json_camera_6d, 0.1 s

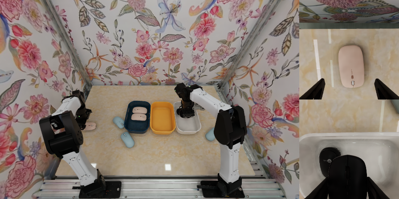R 253 88 833, 26 51 82, 1 85 -53, 58. L -425 151 810, -26 62 74, 0 -77 64, 81. Camera 793, 0 -64 -77
{"right": {"position": [0.253, 0.088, 0.833], "rotation": [0.966, -0.144, -0.216, 0.008, 0.848, -0.529], "gripper": 0.058}, "left": {"position": [-0.425, 0.151, 0.810], "rotation": [-0.966, -0.167, -0.200, 0.000, -0.768, 0.641], "gripper": 0.081}}

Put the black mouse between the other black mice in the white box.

{"right": {"position": [0.249, 0.088, 0.847], "rotation": [0.970, -0.127, -0.209, 0.006, 0.868, -0.496], "gripper": 0.018}, "left": {"position": [-0.426, 0.153, 0.820], "rotation": [-0.963, -0.143, -0.229, -0.032, -0.782, 0.622], "gripper": 0.081}}
